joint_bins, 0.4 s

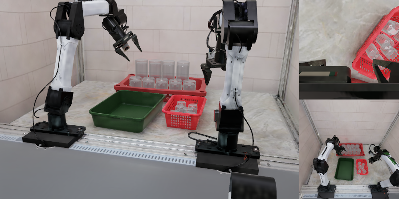R joints 7 86 75 -69 -3 -21, 293 -259 174, 16 7 -98, -47 88 -1, 92. L joints -13 109 111 -80 38 -44, 360 115 255, 2 -63 -77, -43 69 -58, 66. Camera -870 -264 489, 92 23 -33, 24 -97 0

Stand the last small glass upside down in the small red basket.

128 128 129 127 129 127 255 128 128 128 128 128 128 183
